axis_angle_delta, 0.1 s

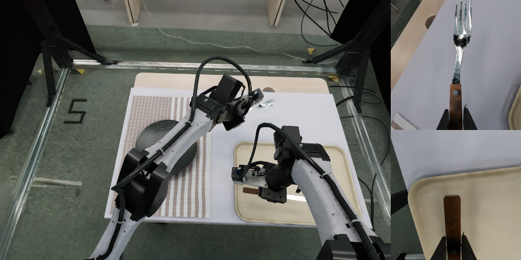R 262 -210 74, -3 16 -99, 99 -14 -5, 15. L 519 -151 86, 42 -50 -75, -87 -45 -19, 14. Camera 58 -16 798, 48 1 -88, 4 -100 1

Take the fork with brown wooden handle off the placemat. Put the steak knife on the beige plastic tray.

right position: 0.4 -4.1 0.4; rotation: 0.43 -0.68 0.59 5.8; gripper: 0.9
left position: 0.5 -0.1 -4.9; rotation: -0.13 0.87 0.48 6.6; gripper: 0.7
